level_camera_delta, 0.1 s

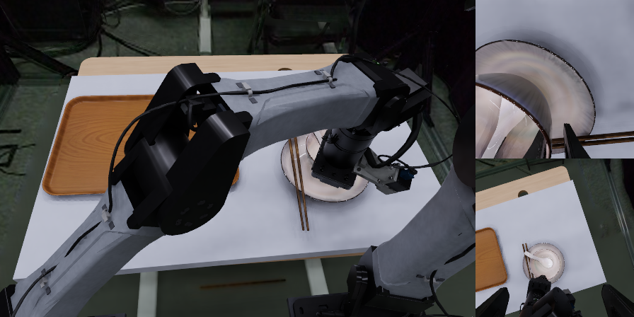R 265 209 425, 8 89 45, 98 1 -18, 92. L 191 501 340, 7 98 18, -40 20 -90, 19. Camera 564, 4 80 59, 100 -5 0

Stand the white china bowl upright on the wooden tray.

R500500500500500500500 L504495503502500499482
